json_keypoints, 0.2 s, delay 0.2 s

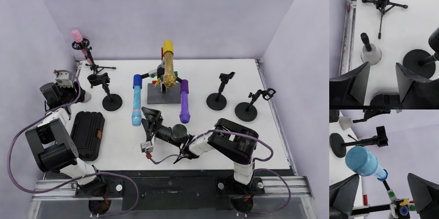R 262 110 192, 41 91 9, 5 -13 99, 88. L 429 440 152, 92 -6 -39, -4 -100 5, 50. Camera -157 12 948, 51 1 -86, -1 -100 -1
{"right": {"points": [213.2, 0.8, 181.0, 259.2, 116.6, 138.7, 264.7, 103.0, 246.0]}, "left": {"points": [318.6, 447.7, 198.8, 427.3, 405.6, 153.8, 430.3, 475.1, 150.0]}}

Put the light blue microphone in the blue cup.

{"right": {"points": [213.2, 0.8, 181.0, 259.3, 116.6, 138.8, 264.7, 103.0, 245.9]}, "left": {"points": [335.7, 464.5, 184.6, 448.5, 430.4, 143.2, 447.9, 499.9, 142.4]}}
